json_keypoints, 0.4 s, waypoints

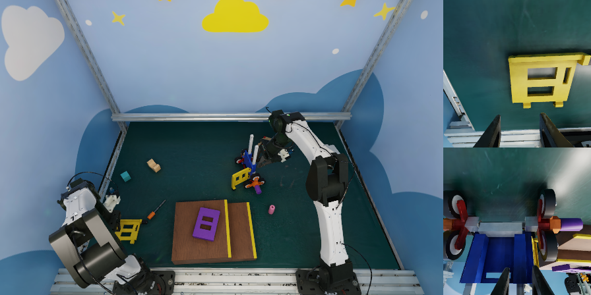R 419 -107 116, -12 49 -86, -97 -24 0, 27. L 164 446 62, -4 0 -100, -3 -100 0, 40. Camera -126 36 892, 63 1 -78, 0 -100 -1
{"right": {"points": [433.3, -166.7, 219.8, 441.5, -101.7, 116.6, 396.3, -113.0, 116.4]}, "left": {"points": [168.8, 446.5, 182.4, 162.8, 416.6, 62.5, 164.7, 476.4, 62.4]}}

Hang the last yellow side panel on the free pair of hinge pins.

{"right": {"points": [433.2, -166.7, 219.8, 441.9, -101.6, 116.6, 395.6, -113.2, 116.4]}, "left": {"points": [168.2, 445.9, 155.6, 163.1, 416.0, 35.7, 163.9, 476.0, 35.7]}}
